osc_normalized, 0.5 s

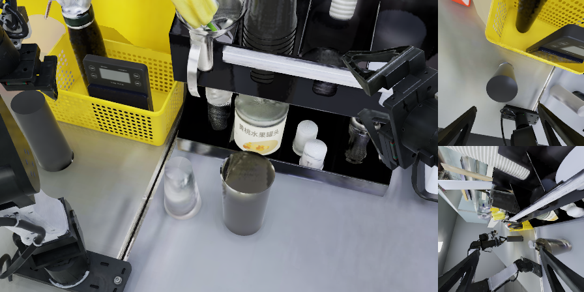R 194 -111 370, 67 67 -31, -1 -41 -91, 91. L 194 397 209, 18 3 -98, 31 -95 2, 92. Camera -212 -52 770, 57 16 -81, 28 -96 0

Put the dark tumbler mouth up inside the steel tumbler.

[0.033, -0.025, 0.086, 0.089, 0.090, -0.053, -1.00, -0.004, 0.009, -0.024, -0.006, -0.001, 0.027, -1.00]
